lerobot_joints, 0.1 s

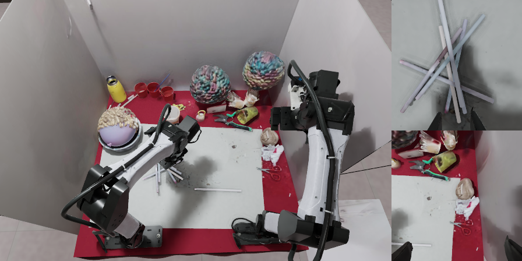R joints -14 78 100 -84 -5 -11, 281 -279 307, 48 -1 -88, -2 -100 0, 92. L joints -37 92 68 -67 -16 -78, 251 104 103, 17 22 -96, 68 -73 -4, 27. Camera -96 5 931, 49 -1 -87, -3 -100 -1
{"right_j1.pos": -14.0, "right_j2.pos": 78.4, "right_j3.pos": 99.7, "right_j4.pos": -83.6, "right_j5.pos": -5.4, "right_j6.pos": -10.6, "right_grip.pos": 100, "left_j1.pos": -36.6, "left_j2.pos": 91.6, "left_j3.pos": 68.4, "left_j4.pos": -66.6, "left_j5.pos": -16.1, "left_j6.pos": -78.3, "left_grip.pos": 29}

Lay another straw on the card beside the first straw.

{"right_j1.pos": -14.0, "right_j2.pos": 78.4, "right_j3.pos": 99.7, "right_j4.pos": -83.6, "right_j5.pos": -5.4, "right_j6.pos": -10.6, "right_grip.pos": 100, "left_j1.pos": -34.1, "left_j2.pos": 93.8, "left_j3.pos": 72.3, "left_j4.pos": -68.8, "left_j5.pos": -19.2, "left_j6.pos": -88.6, "left_grip.pos": 28}
